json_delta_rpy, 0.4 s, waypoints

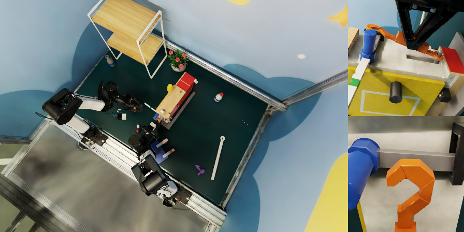R 275 -26 99, 100 -7 -6, -7 -100 -3, 11. L 284 111 113, 17 -98 -9, -25 5 -97, 50. Camera 183 -180 1007, 18 11 -98, 53 -84 1

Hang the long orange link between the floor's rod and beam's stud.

{"right": {"position": {"x": -2.1, "y": -3.5, "z": 5.8}, "rotation": {"roll": 1.0, "pitch": -0.1, "yaw": 0.0}, "grip": 0.00}, "left": {"position": {"x": -1.0, "y": -0.2, "z": 0.0}, "rotation": {"roll": 0.3, "pitch": -0.5, "yaw": 0.0}, "grip": 0.55}}
